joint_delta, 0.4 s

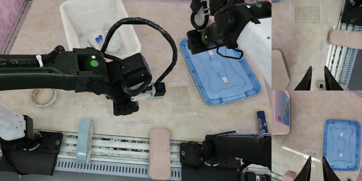R joints 15 76 72 -57 -3 -7, 308 -217 210, 43 16 -89, 37 -93 1, 26. L joints -69 92 72 -50 3 9, 116 -40 141, 7 -34 -94, -98 -18 -1, 29. Camera -100 -60 700, 43 3 -90, 8 -100 0

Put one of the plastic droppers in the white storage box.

R391497389608463414501 L477577472605508515499
